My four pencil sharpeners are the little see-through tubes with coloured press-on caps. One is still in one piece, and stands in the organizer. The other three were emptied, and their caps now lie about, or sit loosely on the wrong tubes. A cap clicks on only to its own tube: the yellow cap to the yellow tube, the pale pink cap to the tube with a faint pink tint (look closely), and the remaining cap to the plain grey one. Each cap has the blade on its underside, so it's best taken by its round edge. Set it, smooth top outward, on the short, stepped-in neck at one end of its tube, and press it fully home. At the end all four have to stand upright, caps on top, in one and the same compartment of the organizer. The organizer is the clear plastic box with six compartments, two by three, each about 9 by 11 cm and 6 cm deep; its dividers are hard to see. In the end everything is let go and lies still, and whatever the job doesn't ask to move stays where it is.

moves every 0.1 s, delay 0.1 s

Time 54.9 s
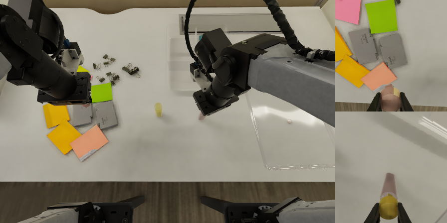C566 R530616306495599511590500543025 L447601303498599516600501506025

R473460502501494500490
R453472504501489500490
R441489504500486500490
R438502503498485499490
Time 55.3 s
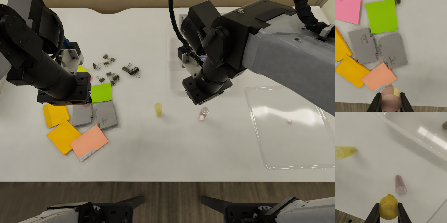C566 R517606309492599514585500553025 L447601303498599516600501506025

R439505503498485499490
R446501506500487500490
R453498507502489502490
R470502505502493501490
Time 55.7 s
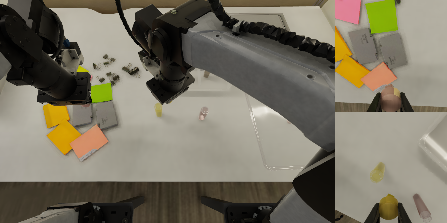C566 R497608311490599512577500564025 L447601303498599516600501506025

R482508503501496501490
R492510500
R496509500500498500490
R498505500
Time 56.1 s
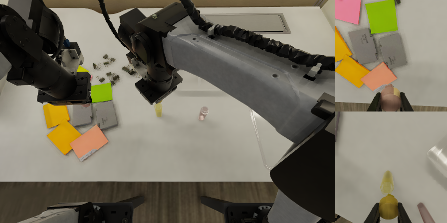C566 R494611312490599512575500566025 L447600303498599516600501506025

R499501499
hold
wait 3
R498504500500499500490
R496507500501500501490
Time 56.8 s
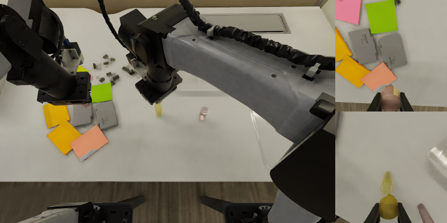C566 R494611312490599512574500567025 L447600303498599516600501506025

R496511499
R496513499
R496512500
R496512502
